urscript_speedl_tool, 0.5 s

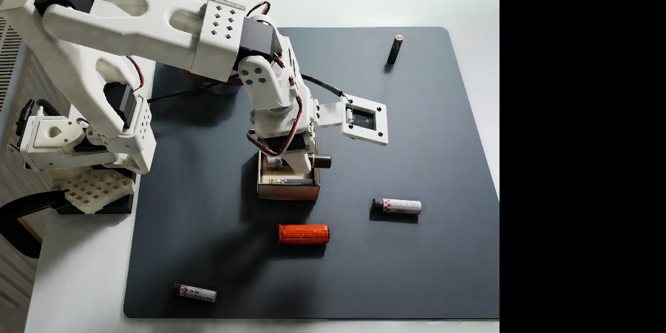R 53 409 251, 32 95 -1, 6 -1 100, 13. Camera 476, 0 85 52, 100 0 0

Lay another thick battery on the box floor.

speedl(in_tool([0.035, 0.013, 0.017, -0.02, 0.01, -0.08]), a=5)
rq_move(255)
